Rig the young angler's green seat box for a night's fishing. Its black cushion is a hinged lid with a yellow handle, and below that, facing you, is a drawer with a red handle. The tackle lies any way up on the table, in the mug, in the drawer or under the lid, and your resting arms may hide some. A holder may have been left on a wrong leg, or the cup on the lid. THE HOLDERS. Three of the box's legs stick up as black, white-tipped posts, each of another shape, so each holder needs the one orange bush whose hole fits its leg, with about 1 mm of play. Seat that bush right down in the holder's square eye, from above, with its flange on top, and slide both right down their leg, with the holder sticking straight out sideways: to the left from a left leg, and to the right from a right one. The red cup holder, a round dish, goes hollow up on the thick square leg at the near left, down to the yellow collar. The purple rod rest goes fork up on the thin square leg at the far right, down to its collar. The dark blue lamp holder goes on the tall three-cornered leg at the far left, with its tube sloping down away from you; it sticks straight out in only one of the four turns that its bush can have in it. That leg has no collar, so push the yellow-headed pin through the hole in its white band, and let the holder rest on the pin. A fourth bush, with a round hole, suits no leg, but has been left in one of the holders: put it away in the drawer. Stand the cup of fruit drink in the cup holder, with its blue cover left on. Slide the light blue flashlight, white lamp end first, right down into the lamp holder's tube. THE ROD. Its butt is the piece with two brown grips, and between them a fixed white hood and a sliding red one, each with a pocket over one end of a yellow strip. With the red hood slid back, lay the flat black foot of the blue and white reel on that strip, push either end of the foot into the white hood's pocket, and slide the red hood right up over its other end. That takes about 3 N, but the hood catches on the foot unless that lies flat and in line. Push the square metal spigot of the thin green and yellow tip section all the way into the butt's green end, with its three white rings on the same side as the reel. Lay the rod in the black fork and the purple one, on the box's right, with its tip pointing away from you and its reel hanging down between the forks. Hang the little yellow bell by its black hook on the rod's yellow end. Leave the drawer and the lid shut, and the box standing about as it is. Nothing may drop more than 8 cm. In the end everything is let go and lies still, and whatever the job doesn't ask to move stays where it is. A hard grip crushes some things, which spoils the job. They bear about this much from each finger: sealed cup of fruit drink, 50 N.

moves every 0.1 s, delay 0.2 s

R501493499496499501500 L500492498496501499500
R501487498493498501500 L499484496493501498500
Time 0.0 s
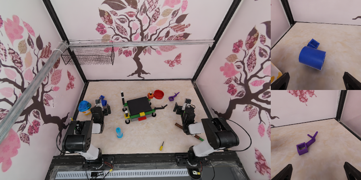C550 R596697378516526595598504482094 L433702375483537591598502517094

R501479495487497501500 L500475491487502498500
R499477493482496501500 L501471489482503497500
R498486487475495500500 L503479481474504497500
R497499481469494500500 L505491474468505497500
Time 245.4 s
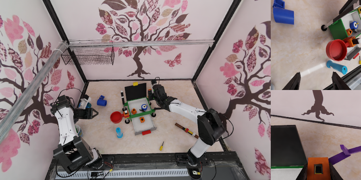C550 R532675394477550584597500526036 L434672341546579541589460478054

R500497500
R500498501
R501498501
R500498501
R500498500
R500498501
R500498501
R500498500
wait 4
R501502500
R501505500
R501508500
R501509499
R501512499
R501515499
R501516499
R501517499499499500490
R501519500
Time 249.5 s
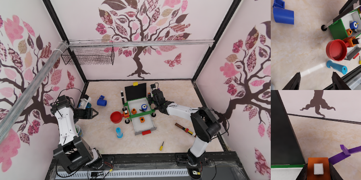C550 R532687394477549584597501526036 L434672341546579541589460478054

R501513498
R501511498
R500509499500499500490
R500509499
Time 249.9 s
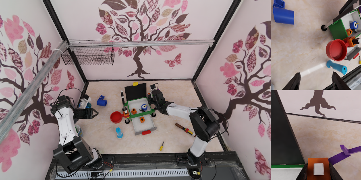C550 R532688394477549584597501526036 L434672341546579541589460478054

R501509499
R501509499
R501509499
R500500500500500500490
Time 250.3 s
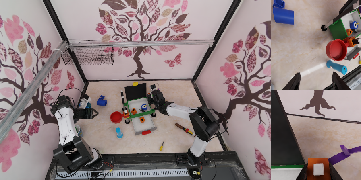C550 R532688394477548584597501526036 L434672341546579541589460478054

hold
hold
hold
R500500500500500500529
R500500500500500500529
R500501500500500500526
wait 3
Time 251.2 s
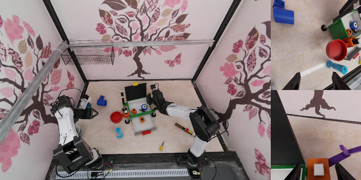C550 R531688394477548585597501526064 L434672341546579541589460478054

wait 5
R505494487
R509486475499501500500
R510485474
R510474470
R512472467
R511473457497501499500
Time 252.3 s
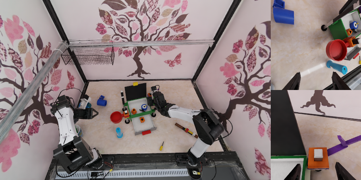C550 R533687389476549584596501526064 L434672341546579541589460478054

R507470451495502499500
R503472450492502498500
R502479451490503497500
R504485462491503496500
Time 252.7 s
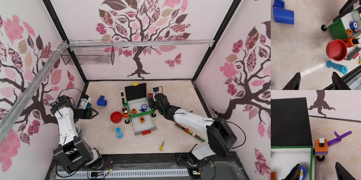C550 R533677377474549583596503528064 L434672341546579541589460478054

R506489464491504496460
R507491463491504496460
R505491458490504496460
R504491455490504496474
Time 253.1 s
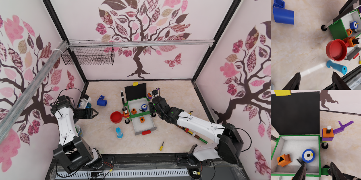C550 R530674366474556579596503529045 L434672341546579541589460478054

R505495454490504496486
R507500453489505496500
R510501462491505496500
R511505465492505496500
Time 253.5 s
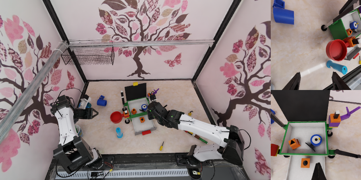C550 R527674351475566571595503530000 L434672341546579541589460478054

R510509465492505496500
R507513462492505495500
R508511470494504495500
R509515472494505495500
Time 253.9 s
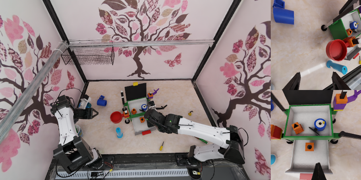C550 R525679338478574564596503529000 L434672341546579541589460478054

R508519471494505495500
R506525466493504494500
R509522474494504494500
R511525476494504493500
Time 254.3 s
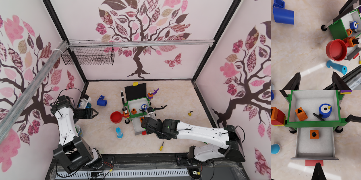C550 R523683328478578558596505529000 L434672341546579541589460478054

R511526476494504493500
R510528473494502492500
R510527476494502492500
R511519483495502494500
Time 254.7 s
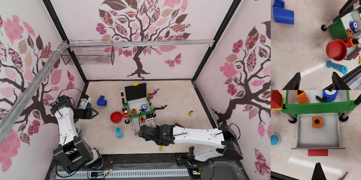C550 R522690320481582554596504527000 L434672341546579541589460478054

R510517491497502495500
R510516497498502495500
R508517499499501495500
R506514500499500496500
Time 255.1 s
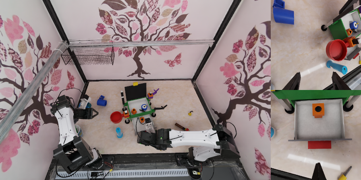C550 R522696315484585550596502526000 L434672341546579541589460478054

R505512501
R505510501
R505511501499500497500
R506511501499500496500
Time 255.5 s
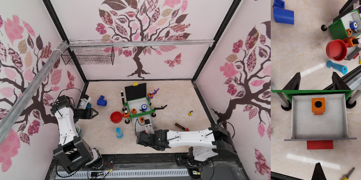C550 R522700315485586550596502526000 L434672341546579541589460478054

R507509502500500496500
R508506502500500496500
R509504502500500496500
R510503501500500496500
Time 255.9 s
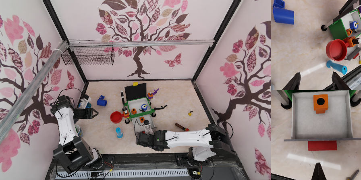C550 R520702315485586549596502526000 L434672341546579541589460478054

R510503501500500496500
R511503501500500495500
R510502501500500496500
R508501501500500496500
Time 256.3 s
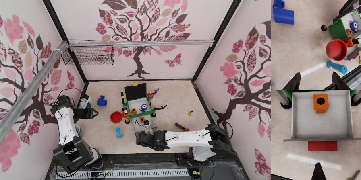C550 R521703315485586549596502526000 L434672341546579541589460478054

R506500500
R504499500
R502499501
hold
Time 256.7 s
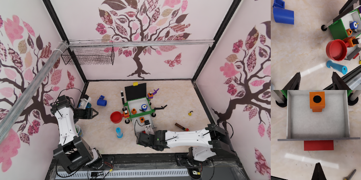C550 R523704315488586549596499526000 L434672341546579541589460478054

R499498501
R499498501
R499498501
R498498501
R499498501
R499498501
R499498500
R499498500
R499498500
R499498500
R499499500
R499498500
R499499500
R498510505
R497521509501500502500
R491520520501500503500
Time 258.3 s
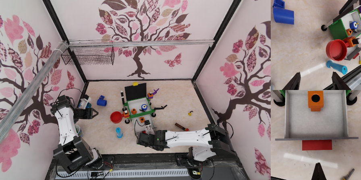C550 R523704315488587549596498526000 L434672341546579541589460478054

R485517529501500503500
R480509536501499503500
R478504536500497503500
R478502536500496503500
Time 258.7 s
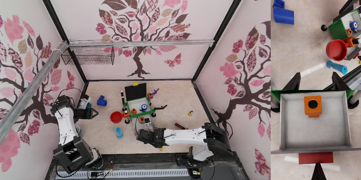C550 R522707322488585551597500524000 L434672341546579541589460478054

R479503535499496502500
R478502536499496502500
R479502536499496502500
R482503526499496502500
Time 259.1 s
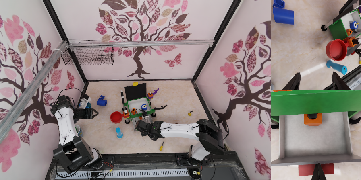C550 R519707334488585551597500523000 L434672341546579541589460478054

R483503522500496503500
R483503520500496503500
R484502518500497503500
R484503516499497503500
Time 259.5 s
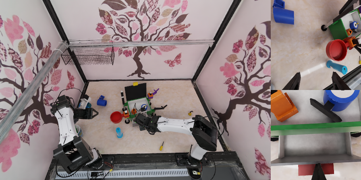C550 R517707342488585551597499524000 L434672341546579541589460478054

R485503513499498503500
R485503513499498504500
R487505512499498503500
R490507509498498503500
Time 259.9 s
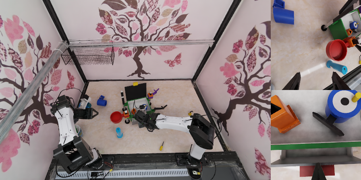C550 R515707347488585552597499525000 L434672341546579541589460478054

R490507506498498502500
R491507504498498502500
R493509502
R496512500498499501500
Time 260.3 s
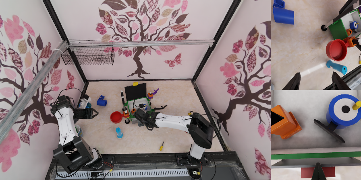C550 R514706348487584552597500525000 L434672341546579541589460478054

R497514498497499500500
R499515498497499499500
R499515498497499500500
R499515498497499500500
R499515498497499500500
R499515498497499500500
R499515498497499500500
R499515497497499499500
R500514496496499498500
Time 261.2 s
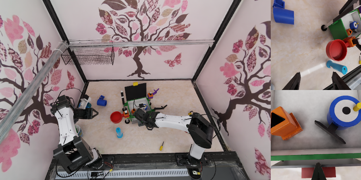C550 R514706349486584552597500525000 L434672341546579541589460478054

R502512495496499498500
R504510495497499497500
R504508495497499497500
R504508495497499497500
